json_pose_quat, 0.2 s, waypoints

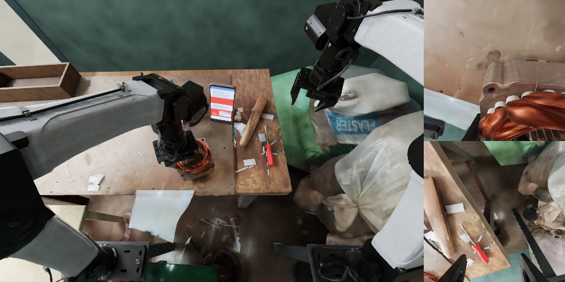R 394 -223 123, -1 -1 -100, -42 -91 1, 61. L 243 131 59, -18 3 -98, 37 -92 -9, 31. Camera 62 21 563, 44 4 -90, 1 -100 -4
{"right": {"position": [0.394, -0.223, 0.123], "rotation": [0.004, 0.977, -0.215, -0.005], "gripper": 0.061}, "left": {"position": [0.243, 0.131, 0.059], "rotation": [0.032, -0.977, -0.193, 0.086], "gripper": 0.031}}

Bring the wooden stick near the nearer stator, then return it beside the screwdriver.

{"right": {"rotation": [0.004, 0.977, -0.215, -0.004], "gripper": 0.062}, "left": {"position": [0.243, 0.118, 0.055], "rotation": [0.002, -0.980, -0.177, 0.094], "gripper": 0.056}}
